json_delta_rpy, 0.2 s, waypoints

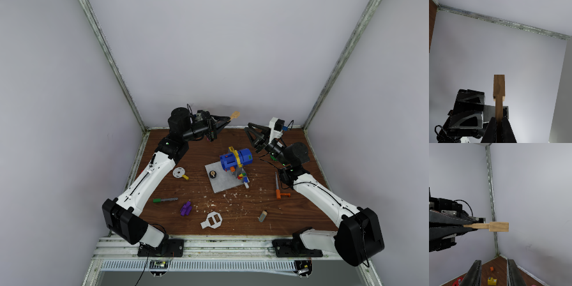R 346 -78 428, 58 74 34, 80 -58 -11, 28. L 357 11 461, 42 -91 0, 17 8 98, 7. Camera -130 49 910, 64 2 -77, 0 -100 -2

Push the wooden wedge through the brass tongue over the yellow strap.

{"right": {"position": {"x": 3.8, "y": 1.2, "z": 4.9}, "rotation": {"roll": 0.4, "pitch": 0.7, "yaw": -0.8}, "grip": 0.29}, "left": {"position": {"x": -1.9, "y": -1.7, "z": -6.8}, "rotation": {"roll": 0.5, "pitch": 1.6, "yaw": -0.7}, "grip": 0.00}}
